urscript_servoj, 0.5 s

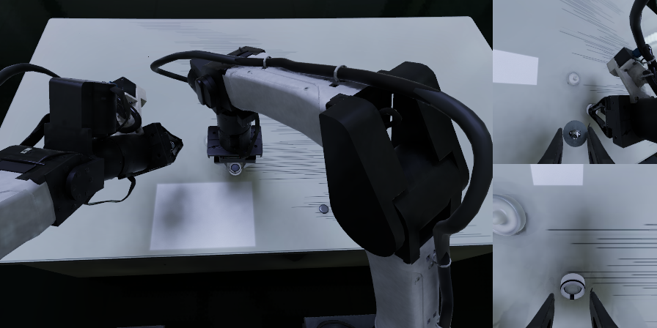R joints 33 126 97 -62 0 34, 348 -2 31, -1 0 -100, 0 -100 0, 33. L joints -11 78 43 -14 17 -27, 339 112 120, 57 -41 -71, 0 -87 50, 23. Camera 64 0 561, 47 -4 -88, -5 -100 3
servoj([0.5825, 2.2012, 1.6927, -1.0799, 0.0080, 0.5861]) # right
rq_move(164) # right
servoj([-0.1978, 1.3633, 0.7497, -0.2381, 0.3018, -0.4732]) # left
rq_move(192) # left

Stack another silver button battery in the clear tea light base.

servoj([0.5537, 2.0879, 1.6380, -1.1415, 0.0093, 0.5547]) # right
rq_move(162) # right
rq_move(206) # left
